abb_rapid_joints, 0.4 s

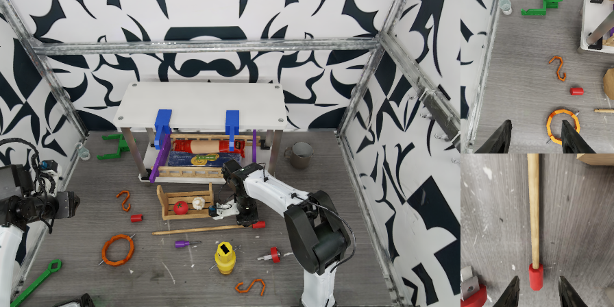R joints 31 107 77 -60 2 -63, 294 -130 61, 2 -2 -100, 100 7 2, 42. L joints 18 60 63 -57 8 12, 268 371 224, 58 6 -81, 10 -100 0, 52. Camera -110 -83 889, 63 0 -77, -1 -100 -1
T_ROB_R: MoveAbsJ [31.2,106.9,77.4,-60.0,2.3,-62.6], vmax, fine, tool0;
T_ROB_R: g_MoveTo 41.9;
T_ROB_L: MoveAbsJ [18.1,60.1,63.5,-57.2,8.3,11.7], vmax, fine, tool0;
T_ROB_L: g_MoveTo 52.2;

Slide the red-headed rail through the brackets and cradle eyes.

T_ROB_R: MoveAbsJ [31.1,108.3,70.3,-50.4,2.4,-62.7], vmax, fine, tool0;
T_ROB_R: g_MoveTo 41.6;
T_ROB_L: g_MoveTo 52.4;
